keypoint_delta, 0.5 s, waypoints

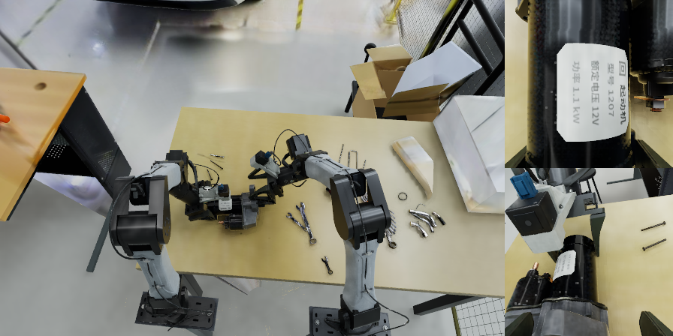R 9 821 465, -91 41 -11, -3 20 98, 83. L -120 889 425, 51 86 2, 4 0 -100, 73. Camera 918, 1 84 55, 100 -1 0

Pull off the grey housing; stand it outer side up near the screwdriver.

R500503491500495494500505500 L502507499489503536494504455
